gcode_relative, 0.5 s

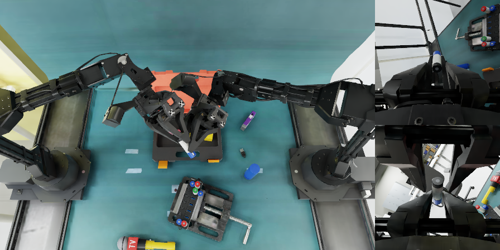R -11 -4 336, -90 43 -4, 27 48 -83, 15. L 5 16 352, -64 -57 -52, 26 47 -84, 34. Camera -202 -7 873, 42 1 -91, 0 -100 -2

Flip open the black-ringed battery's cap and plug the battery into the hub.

T1 G91 G1 X0.0 Y0.0 Z-0.4 A0.0 B0.0 C0.0 S0.0
T2 G91 G1 X0.1 Y0.1 Z-0.7 A0.1 B0.1 C0.0 S0.0
